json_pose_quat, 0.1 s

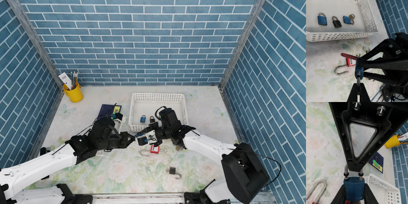R 256 -8 158, 16 84 -53, 77 23 60, 30. L 232 30 178, 42 -67 -61, -29 -73 61, 5. Camera -130 -51 868, 64 -2 -77, -1 -100 1
{"right": {"position": [0.256, -0.008, 0.158], "rotation": [0.143, -0.412, -0.770, -0.466], "gripper": 0.030}, "left": {"position": [0.232, 0.030, 0.178], "rotation": [0.360, 0.894, -0.059, 0.260], "gripper": 0.005}}

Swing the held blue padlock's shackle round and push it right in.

{"right": {"position": [0.253, -0.007, 0.157], "rotation": [0.152, -0.413, -0.769, -0.463], "gripper": 0.000}, "left": {"position": [0.240, 0.020, 0.170], "rotation": [0.356, 0.888, -0.099, 0.272], "gripper": 0.000}}
